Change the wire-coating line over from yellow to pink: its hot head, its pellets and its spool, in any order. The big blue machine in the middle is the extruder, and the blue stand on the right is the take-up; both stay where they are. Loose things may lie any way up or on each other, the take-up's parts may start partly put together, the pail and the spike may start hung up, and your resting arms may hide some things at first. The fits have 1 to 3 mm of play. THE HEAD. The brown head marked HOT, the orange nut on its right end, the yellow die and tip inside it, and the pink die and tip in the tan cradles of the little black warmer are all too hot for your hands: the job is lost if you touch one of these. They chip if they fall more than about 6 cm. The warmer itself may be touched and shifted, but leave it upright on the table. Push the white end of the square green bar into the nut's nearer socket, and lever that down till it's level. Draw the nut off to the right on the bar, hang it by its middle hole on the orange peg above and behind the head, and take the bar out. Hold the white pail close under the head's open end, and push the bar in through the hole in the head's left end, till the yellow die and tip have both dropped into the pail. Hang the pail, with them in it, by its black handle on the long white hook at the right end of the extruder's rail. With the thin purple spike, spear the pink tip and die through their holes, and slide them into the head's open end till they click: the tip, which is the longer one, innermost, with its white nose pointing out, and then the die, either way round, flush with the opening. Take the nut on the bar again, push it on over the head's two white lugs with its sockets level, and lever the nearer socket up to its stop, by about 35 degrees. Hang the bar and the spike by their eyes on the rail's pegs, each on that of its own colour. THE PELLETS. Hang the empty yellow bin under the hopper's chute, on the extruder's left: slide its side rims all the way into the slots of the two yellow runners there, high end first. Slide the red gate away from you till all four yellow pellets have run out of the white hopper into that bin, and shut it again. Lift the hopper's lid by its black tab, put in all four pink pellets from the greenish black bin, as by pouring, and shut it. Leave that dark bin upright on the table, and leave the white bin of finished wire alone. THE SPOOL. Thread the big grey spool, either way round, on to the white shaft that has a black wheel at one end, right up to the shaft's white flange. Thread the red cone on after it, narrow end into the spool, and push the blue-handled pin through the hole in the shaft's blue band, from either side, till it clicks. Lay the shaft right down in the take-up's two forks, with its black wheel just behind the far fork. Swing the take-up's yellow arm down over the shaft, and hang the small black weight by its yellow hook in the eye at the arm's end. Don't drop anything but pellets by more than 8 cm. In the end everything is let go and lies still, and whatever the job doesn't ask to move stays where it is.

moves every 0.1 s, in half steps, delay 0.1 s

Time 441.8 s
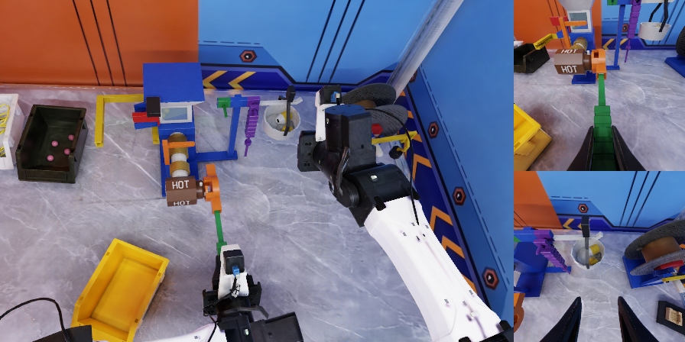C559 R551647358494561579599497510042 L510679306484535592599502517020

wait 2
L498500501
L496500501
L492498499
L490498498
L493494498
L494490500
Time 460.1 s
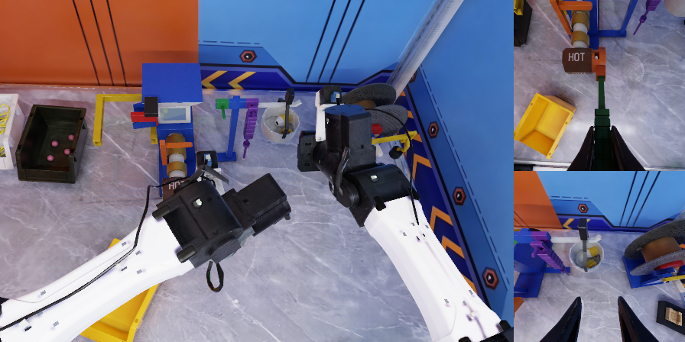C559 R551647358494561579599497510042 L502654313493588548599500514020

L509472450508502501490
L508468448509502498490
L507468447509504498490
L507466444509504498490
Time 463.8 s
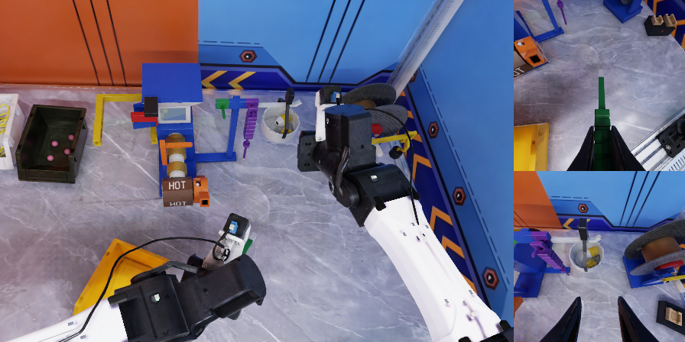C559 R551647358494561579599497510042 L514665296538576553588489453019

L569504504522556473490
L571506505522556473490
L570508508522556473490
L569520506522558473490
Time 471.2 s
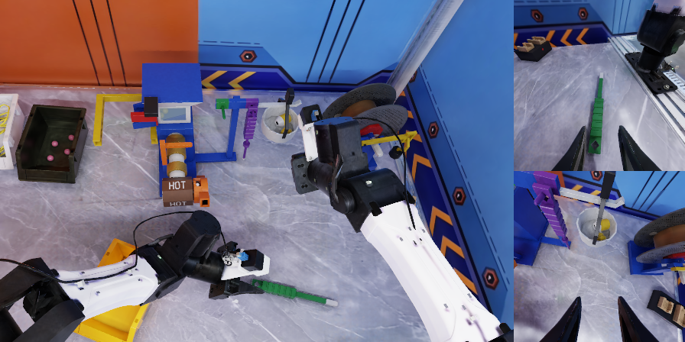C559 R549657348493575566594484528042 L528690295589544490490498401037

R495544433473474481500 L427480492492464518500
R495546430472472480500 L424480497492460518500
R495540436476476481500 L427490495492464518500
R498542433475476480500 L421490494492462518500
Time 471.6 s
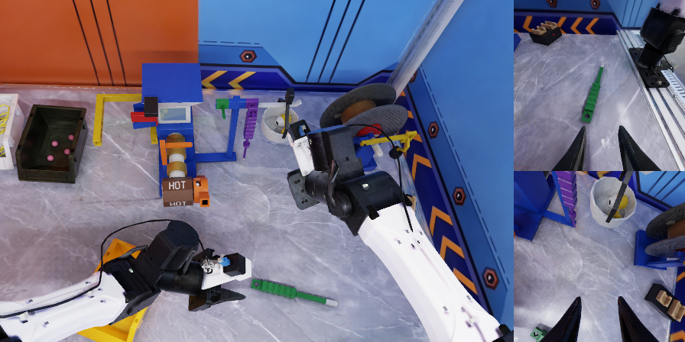C559 R548662341494582556589479541042 L518685292587550501505494400037

R499542432472474477500 L415494494490460519500
R500538436475478480500 L420502493490462519500
R502542435472476477500 L416498491490460519500
R505548435469476474500 L411500489490458519500
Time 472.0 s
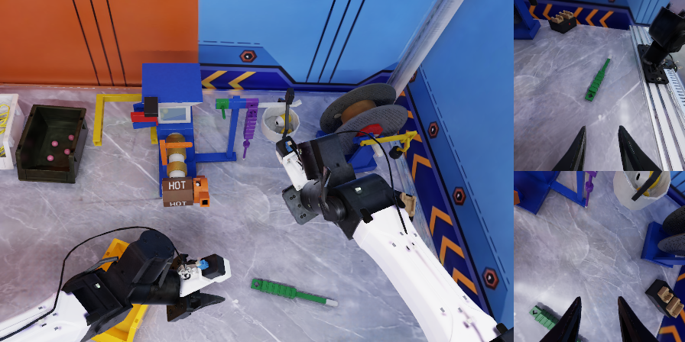C559 R547666334495588548582476552042 L508682291582555513520493402037

R506546439472480474500 L416506491489462518500
R509554437469478471500 L411506489487460519500
R509562434465478469500 L406508489487458522500
R511558440467480471500 L413514488489462520500
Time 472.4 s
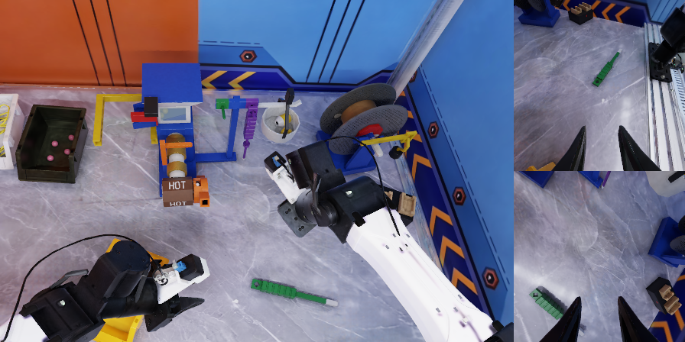C559 R546671328499592539573474563042 L497679289576561523536491407037

R512556437465478469500 L408512485489460520500
R513552433467478468500 L402516484487458522500
R512546437469480471500 L410520485487462522500
R513546433468478469500 L406518486489460520500
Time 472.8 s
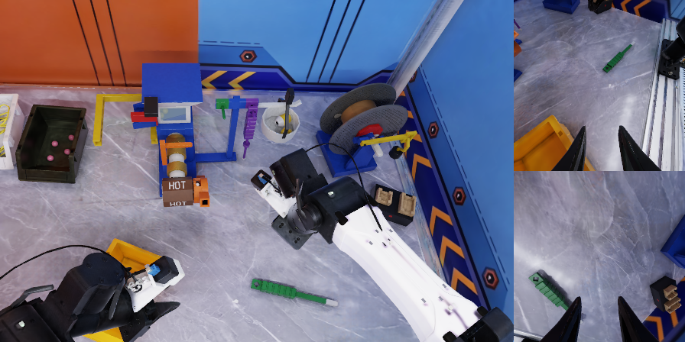C559 R545676322506595529563474573042 L485676286568565533550491414037

R515546432467478468500 L400522486487456522500
R516542436469480471500 L410518488490460519500
R517544435467480468500 L406514486492458518500
R519544433466478466500 L400514486490456519500
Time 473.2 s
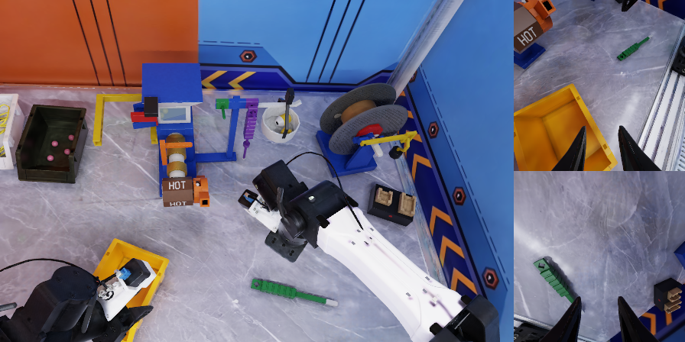C559 R543681317512597522553475581042 L474675284558570541564492423037

R520540438468482469500 L411510489493462517500
R519540433466480466500 L407506488493460517500
R520540432466478464500 L406498486496458517500
R520534438468482467500 L421498489496462514500
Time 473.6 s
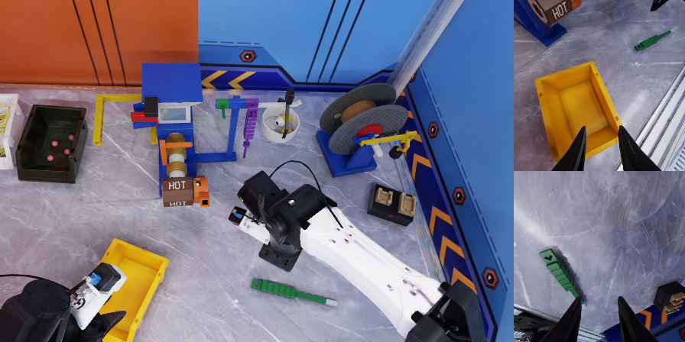C559 R541687311521597513541479589042 L460675281545575548577494437037

R518530442468482467500 L417508487499462514500
R518524445470482468500 L413522485497460515500
R518520450471484470500 L420524487499462514500
R513514454471484472500 L428540491501466510500
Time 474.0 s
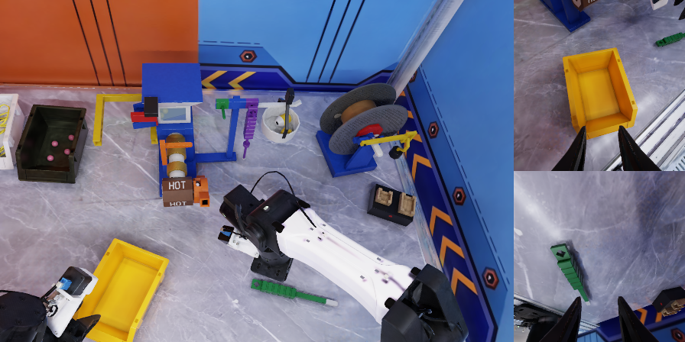C559 R540691306529596506533484593042 L452675279536576554586497448037

R513508460475488474500 L438552496504470507500
R511504464476488476500 L443554499507472505500
R513502463478490477500 L456542501507478505500
R517498464477492480500 L464530505505482503500
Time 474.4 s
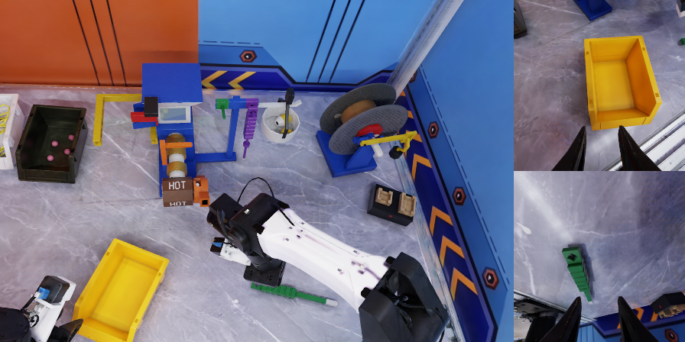C559 R538694304534594502527488595042 L445682278529575559591497459037

R517498464476492478500 L473520505504486505500
R517500462475490477500 L481514503504492505500
R516504460473490475500 L490512501
R516504457473490475500 L493512501
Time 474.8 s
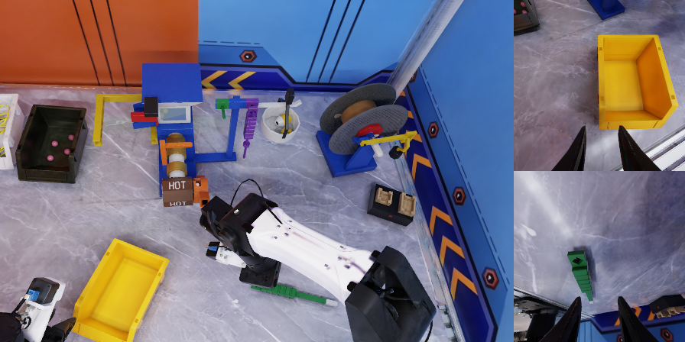C559 R537696303538593500523491597042 L442683279526574562593498464037

R517502459472492477500 L493512501
R518498460473492478500 L493512501
R523494462477494480500 L493508501
R525490465480496483500 L494504502
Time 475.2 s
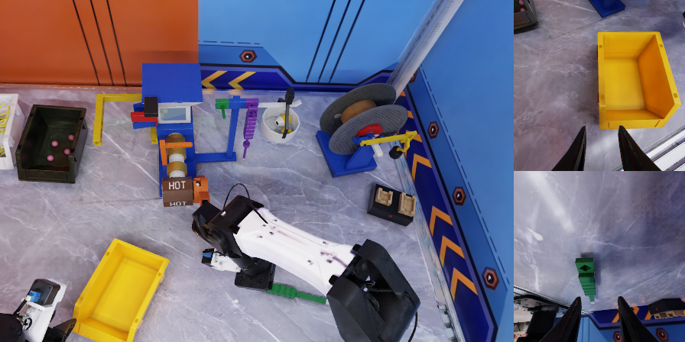C559 R535698302541591497520494598042 L442684278525575562593498464037

R527488466481498484500 L494500502
R525488468481498484500 L497500503
R525488468483498483500
R525488471484498485500
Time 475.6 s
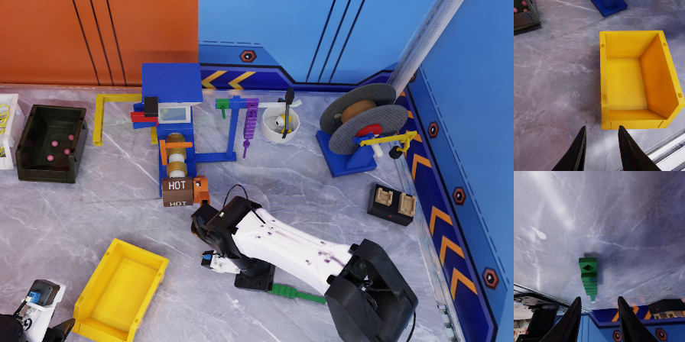C559 R536697301543590495519496598042 L441684279524574563594500465037

R522490476487498488500
R518490481489500491500
R514494488493500492500
R508496493
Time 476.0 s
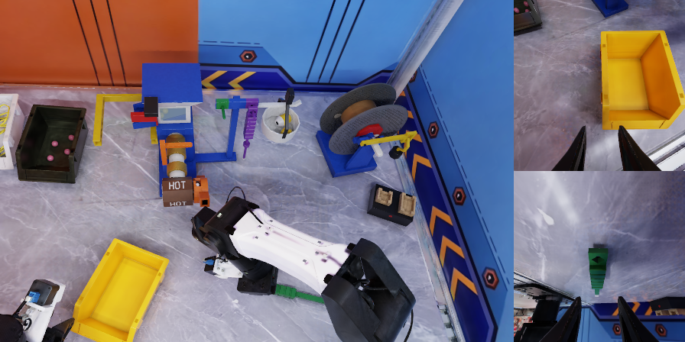C559 R538696298547588491519500598042 L441684279523574563594500465037

hold
hold
hold
hold
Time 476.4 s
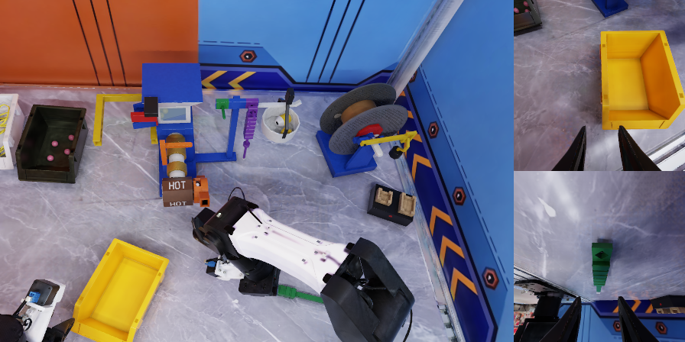C559 R539696298548587490519501598042 L441684279523574563594500465037

R504518502502506499500
R508532501503510497500
R511542501503512497500
R514544498503514497500
R511536501504512499500
R510532502503510500500
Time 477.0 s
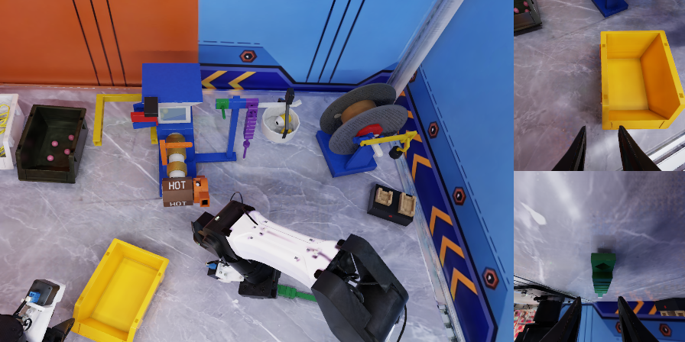C559 R540701297550586488522501598042 L441684279523574563594500465037

R510528502503506500500
R510530499
R510530499
R511530501
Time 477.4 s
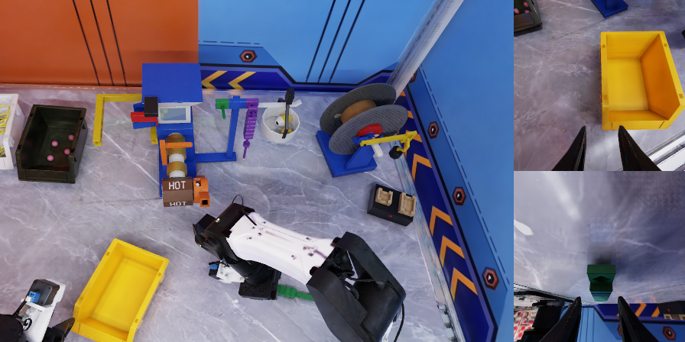C559 R540703297550586488523501597042 L441684279523574563594500465037

R511528501
R511522501
R510518502
R507514502
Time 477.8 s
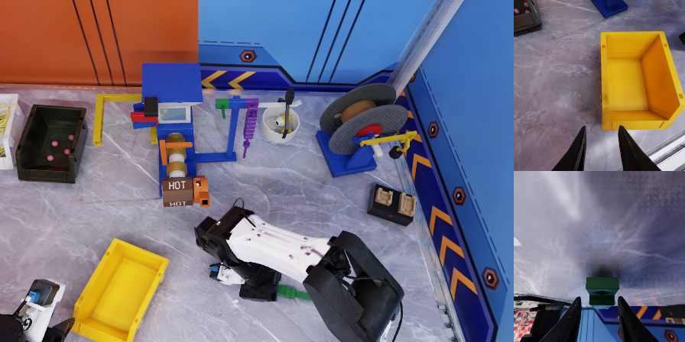C559 R541705297549586488523501597042 L441684279523574563594500465037

R508512501
R508512501
R508512501
R508510501
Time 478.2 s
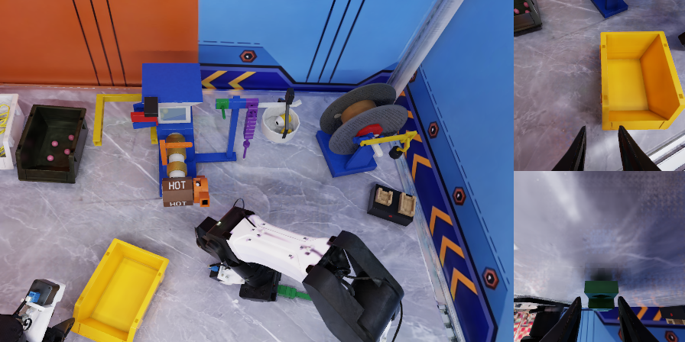C559 R541706297549586488524501597042 L441684279523574563594500465037

R506506500
hold
hold
hold
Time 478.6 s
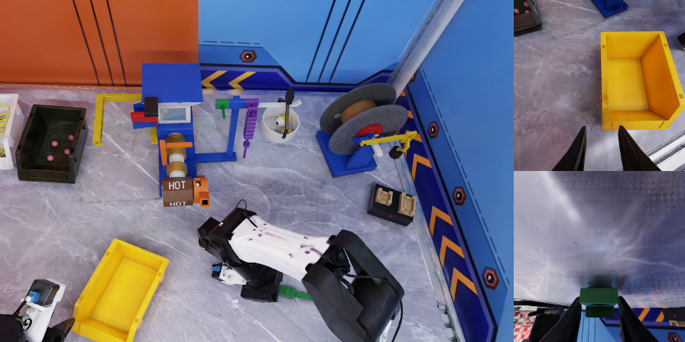C559 R542707297549586487525500597042 L441684279523574563594500465037

hold
R501498502500500500466
R501498502500500500466
R501498502500500500483
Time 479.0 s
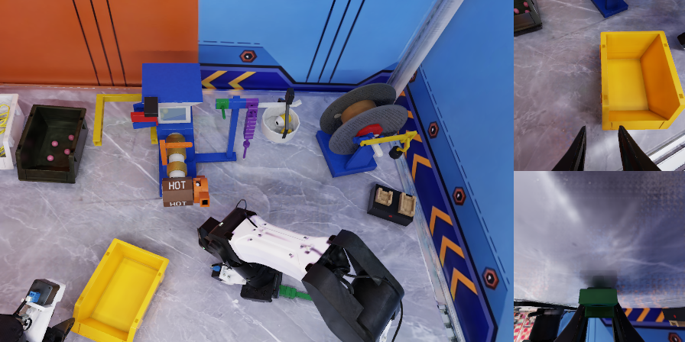C559 R542707297549586487525500597020 L441684279523574563594500465037

R500498500500500500489
R500498500500500500489
R500498500500500500489
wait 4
R495450504503500503490
R492402507507500508490
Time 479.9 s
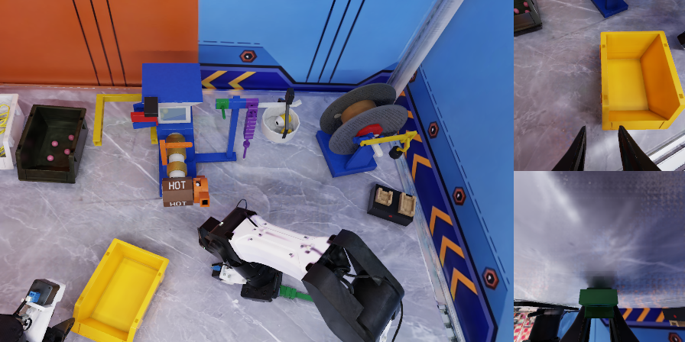C559 R542707297549586487525500597020 L441684279523574563594500465037

R495394515514506519490
R500402521523512530490
R514426517522518531490
R515446514521518530490
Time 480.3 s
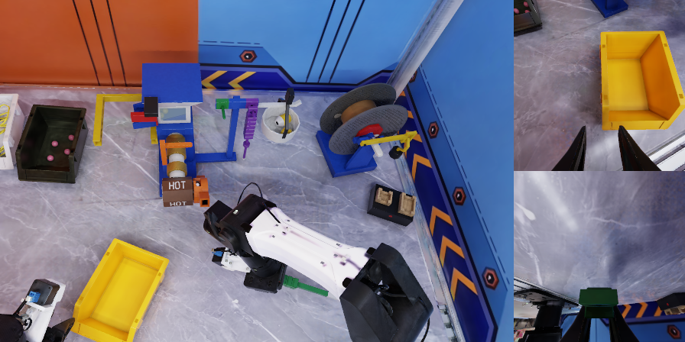C559 R541693301537593495531492595020 L441684279523574563594500465037

R509454513520518533490
R500454521526520536490
R491452532530520540490
R485450537531522542490
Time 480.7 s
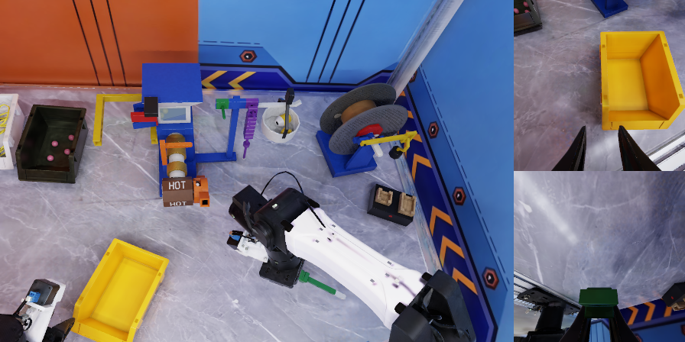C559 R545684304522597503543487589020 L441684279524574563594500465037

R479450542531522542490
R474448546532522543490
R468442554534522545490
R460434561536524548490
